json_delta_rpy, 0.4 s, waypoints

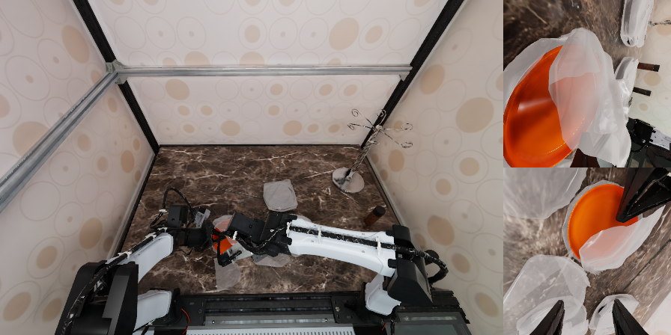R 180 58 132, 34 19 -92, 79 48 39, 42. L 220 161 59, 21 -79 -57, 14 -56 82, 0. Camera -58 62 795, 64 -1 -77, -1 -100 1

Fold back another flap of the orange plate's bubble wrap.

{"right": {"position": {"x": 0.1, "y": 0.2, "z": 0.1}, "grip": 0.43}, "left": {"position": {"x": 70.1, "y": -27.7, "z": 50.3}, "rotation": {"roll": 2.0, "pitch": 1.5, "yaw": 0.8}}}
